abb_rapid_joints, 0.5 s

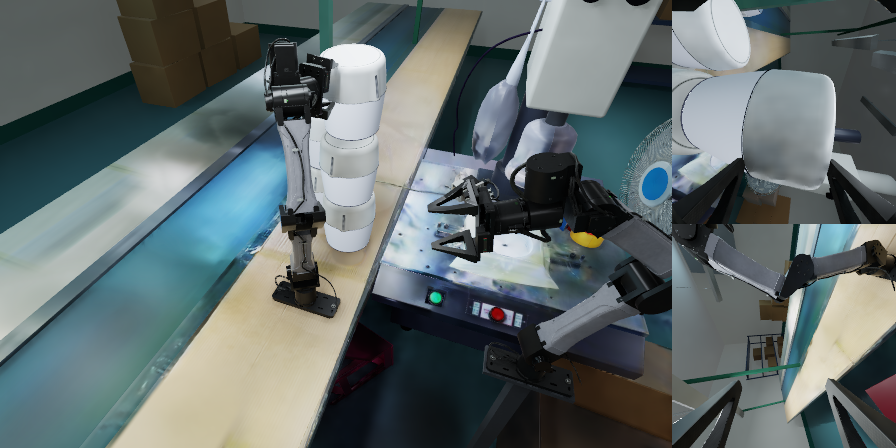R joints 106 62 95 -46 0 87, -91 -13 477, -29 93 -24, 11 -22 -97, 91. L joints 32 73 139 -79 44 -80, 220 312 576, 96 -20 -18, 17 -4 98, 88. Camera -615 -27 910, 70 28 -65, 36 -93 0
T_ROB_R: MoveAbsJ [106.5,61.9,94.8,-46.1,0.2,86.7], vmax, fine, tool0;
T_ROB_R: g_MoveTo 91.5;
T_ROB_L: MoveAbsJ [32.3,73.3,139.4,-79.0,43.7,-80.5], vmax, fine, tool0;
T_ROB_L: g_MoveTo 87.6;

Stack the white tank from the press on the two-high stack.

T_ROB_R: g_MoveTo 92.0;
T_ROB_L: MoveAbsJ [33.9,76.7,145.0,-86.4,44.7,-77.5], vmax, fine, tool0;
T_ROB_L: g_MoveTo 69.1;
